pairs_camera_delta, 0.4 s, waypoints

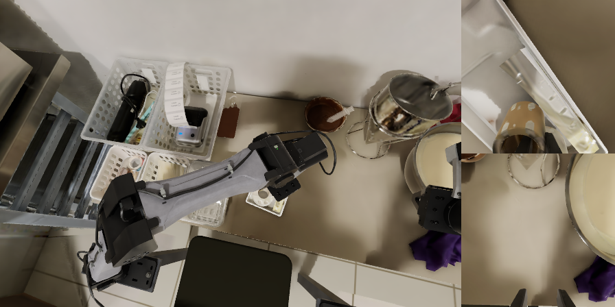R 366 87 431, 17 -6 98, 97 15 -16, 26. L 127 76 619, 23 27 94, 51 79 -35, 12. Camera 671, -10 -35 -93

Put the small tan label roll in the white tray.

R: position x=+0 y=+0 z=+0 grip=+1 | L: position x=+4 y=+6 z=+8 rotation rx=+0.0 ry=+0.5 rz=-0.7 grip=+10
